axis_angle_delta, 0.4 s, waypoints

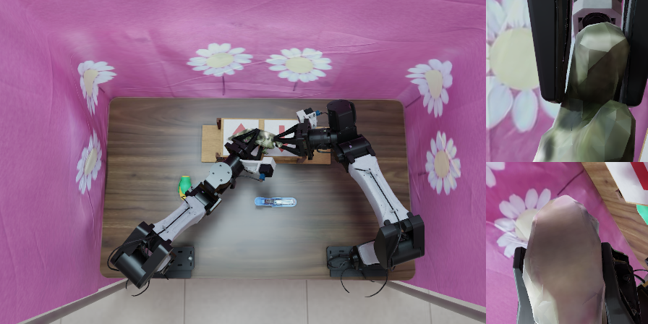R 329 -45 228, 2 95 -32, -54 -26 -80, 21. L 346 11 203, 76 -64 -12, -44 -36 -83, 45. Camera 82 57 1314, 17 0 -99, 0 -100 0

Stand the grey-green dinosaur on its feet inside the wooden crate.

right position: -0.1 0.0 -0.1; rotation: -0.13 0.97 -0.18 0.6; gripper: 0.0
left position: -1.0 0.8 0.3; rotation: -0.05 -0.97 0.22 0.5; gripper: 7.5
